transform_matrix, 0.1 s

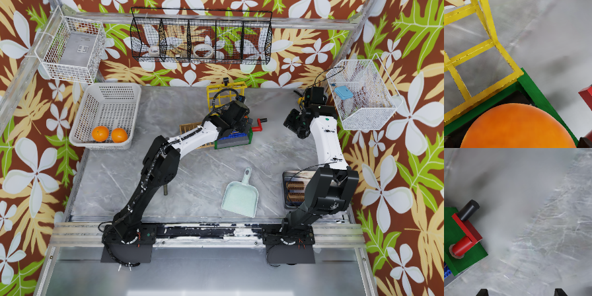R 387 -320 188, 43 10 -90, -44 -84 -31, 45. L 480 -121 113, 69 -32 -65, -42 -91 0, 90. Camera -161 -26 981, 49 -2 -87, 0 -100 2
right matrix: 0.785 -0.444 0.431 0.387 -0.532 -0.840 0.103 -0.320 0.317 -0.310 -0.896 0.188; gripper: 0.045
left matrix: 0.590 -0.416 0.692 0.480 -0.266 -0.909 -0.320 -0.121 0.762 0.005 -0.648 0.113; gripper: 0.090

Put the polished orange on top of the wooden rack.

right matrix: 0.786 -0.444 0.431 0.387 -0.532 -0.840 0.105 -0.320 0.315 -0.311 -0.896 0.188; gripper: 0.046
left gripper: 0.086
